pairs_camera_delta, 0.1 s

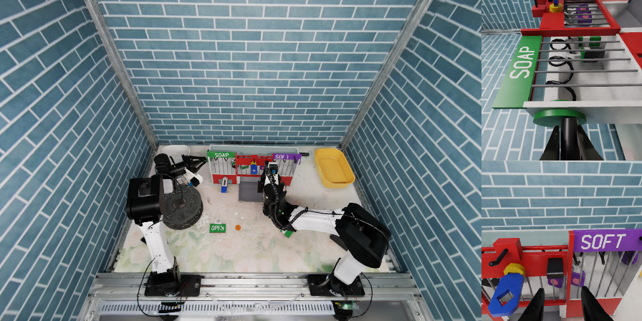R 122 48 853, 6 -70 71, 100 4 -4, 37. L -173 1 938, 90 -33 29, -1 65 76, 17. Camera 893, 1 -64 -77

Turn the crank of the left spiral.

R: position x=-5 y=-1 z=-2 rotation rx=+0.2 ry=-1.0 rz=-0.9 grip=+1 | L: position x=+0 y=+1 z=+2 rotation rx=-0.2 ry=-0.2 rz=-0.2 grip=-5
